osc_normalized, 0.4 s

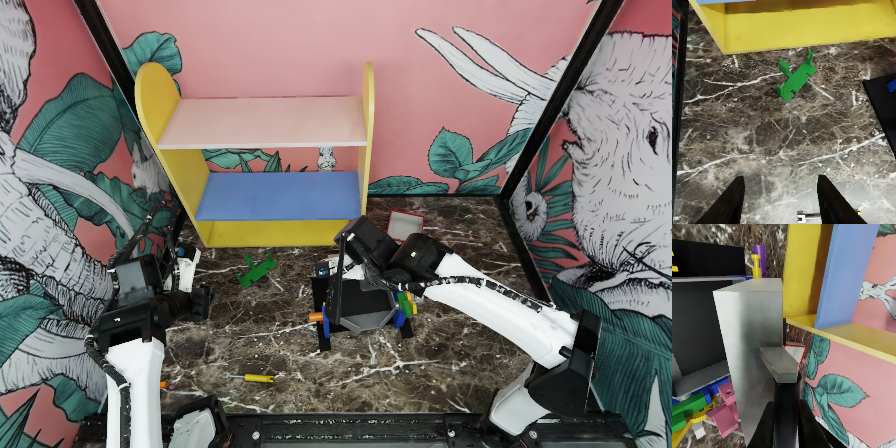R 299 -30 269, 67 10 -74, 73 11 68, 15. L 238 335 221, 64 -7 -77, -11 -99 0, 50. Camera -112 36 878, 64 0 -77, -1 -100 0

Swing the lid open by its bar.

[0.229, 0.040, 0.083, 0.005, -0.004, -0.014, 1.00, 0.000, 0.000, 0.000, 0.000, 0.000, 0.000, -0.07]
